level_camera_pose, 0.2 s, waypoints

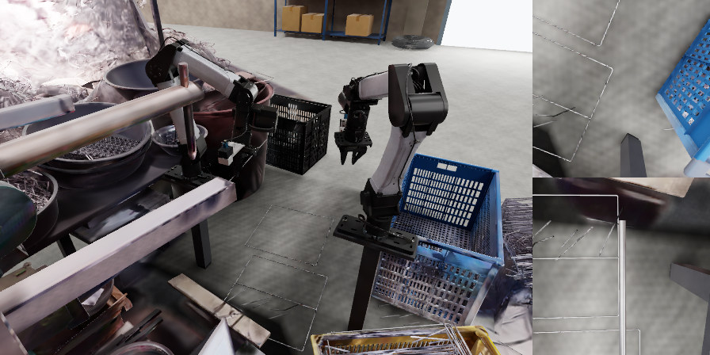R -95 530 898, -16 95 -28, -92 -4 39, 3. L 258 506 929, -1 98 19, 100 1 3, 31. Camera 1013, 0 52 85, 100 0 0
R476632474484595472408496539003 L564626482499598519600501503031

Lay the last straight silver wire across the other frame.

R484637479490594467403499526000 L564627482499598519600501504031
